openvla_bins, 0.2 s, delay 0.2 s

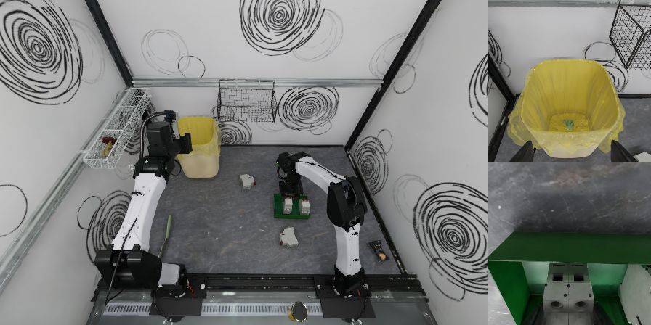R 202 172 931, -2 75 66, 100 5 -2, 33. L -238 -99 756, 1 -47 88, 100 1 -1, 59. Camera 888, 0 -65 -76

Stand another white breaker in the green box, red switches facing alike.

128 128 128 128 128 128 0 128 128 128 128 128 128 159
